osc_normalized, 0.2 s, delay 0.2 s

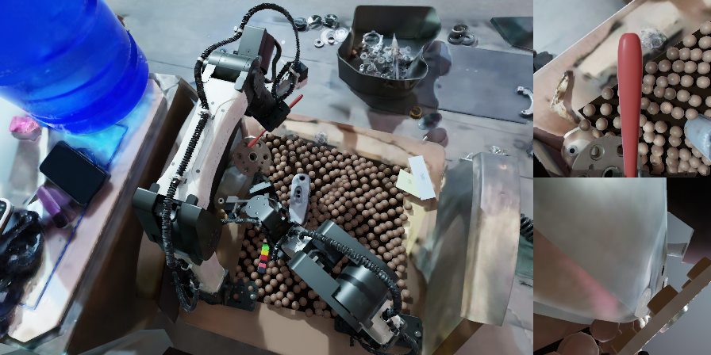R 315 157 34, 81 44 -39, 31 25 92, 16. L 421 112 204, 27 -24 -93, -64 -77 1, 10. Camera 87 17 776, 30 15 -94, 19 -98 -10

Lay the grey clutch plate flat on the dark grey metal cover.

[0.010, 0.008, 0.020, 0.012, -0.018, -0.005, 0.63, 0.004, 0.003, -0.002, 0.001, 0.015, 0.002, 1.00]
